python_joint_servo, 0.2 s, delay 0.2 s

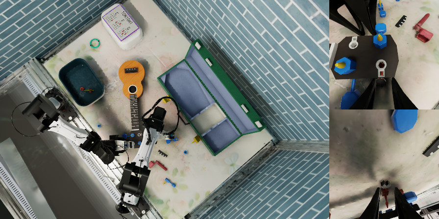R joints 32 116 80 -66 -7 77, 260 -117 31, -23 0 -97, -70 -70 16, 29. L joints -80 107 51 -1 -28 -35, 146 -80 23, 55 -40 -74, -60 -80 -1, 33. Camera 307 -181 1269, 8 10 -99, 77 -64 0
right.servo_j([0.563, 2.017, 1.402, -1.148, -0.114, 1.346])
right.gripper.move(0.029)
left.servo_j([-1.400, 1.860, 0.891, -0.018, -0.489, -0.611])
left.gripper.move(0.033)

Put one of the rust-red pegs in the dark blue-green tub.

right.servo_j([0.566, 2.052, 1.398, -1.124, -0.114, 1.350])
right.gripper.move(0.028)
left.servo_j([-1.390, 1.859, 0.870, -0.007, -0.467, -0.600])
left.gripper.move(0.034)
